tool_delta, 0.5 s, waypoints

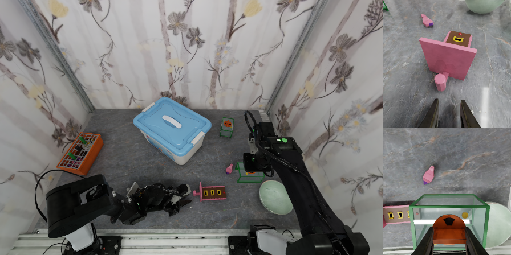R 246 626 310, 4 97 24, 100 -3 -2, 38. L -13 773 232, 83 48 28, 32 -1 -95, 28. Camera 803, 0 77 63, 100 -1 0

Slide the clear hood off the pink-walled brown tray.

R565548524499501495482 L534463449512500514501
